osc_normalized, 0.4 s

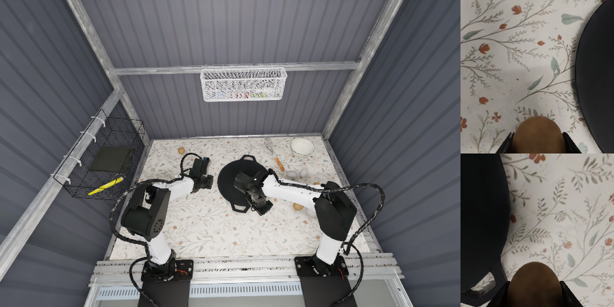R 226 -82 77, 10 -14 -98, -80 -60 0, 41. L 394 172 55, 56 -12 -82, -23 -97 -1, 41. Camera -132 45 890, 64 0 -77, -2 -100 -2

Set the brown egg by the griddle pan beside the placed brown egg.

[-0.073, 0.192, -0.018, 0.005, -0.011, 0.152, 0.20, 0.317, 0.170, -0.004, 0.002, -0.006, 0.099, 0.21]
